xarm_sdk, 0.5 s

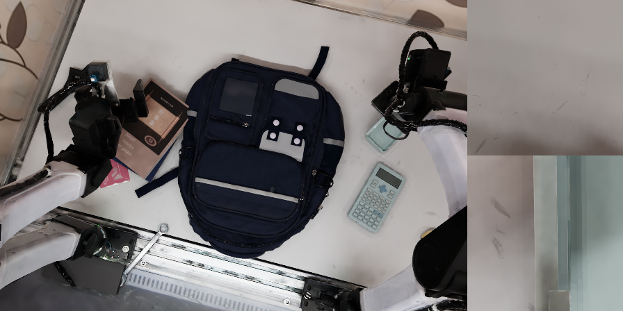R 472 -312 59, 35 -20 -91, -54 -84 -2, 6. L 358 325 96, 86 26 -44, 26 -96 -6, 93. Camera 154 1 749, 16 4 -99, 24 -97 0
right.set_servo_cartesian([472.1, -312.3, 58.9, -178.5, -24.1, -33.5])
right.set_gripper_position(58)
left.set_servo_cartesian([358.0, 325.1, 95.6, -172.0, -63.9, 7.9])
left.set_gripper_position(850)

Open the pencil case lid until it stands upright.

right.set_servo_cartesian([472.7, -311.9, 61.2, -178.4, -24.1, -33.7])
right.set_gripper_position(436)
left.set_servo_cartesian([358.2, 325.1, 95.8, -172.0, -63.9, 7.9])
left.set_gripper_position(617)
